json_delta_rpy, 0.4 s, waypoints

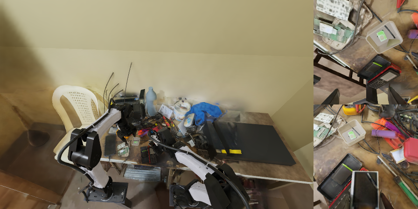R 247 -17 102, 40 53 -74, 78 -62 -2, 35. L 270 136 127, -15 -17 -97, 76 -66 0, 58. Camera -109 -62 845, 69 5 -72, 5 -100 -2

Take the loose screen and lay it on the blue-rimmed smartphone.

{"right": {"position": {"x": 10.0, "y": 37.1, "z": 8.6}, "rotation": {"roll": 1.3, "pitch": -2.2, "yaw": 5.2}, "grip": 0.31}, "left": {"position": {"x": 10.5, "y": -33.8, "z": 2.2}, "rotation": {"roll": -6.1, "pitch": 5.6, "yaw": 6.8}}}
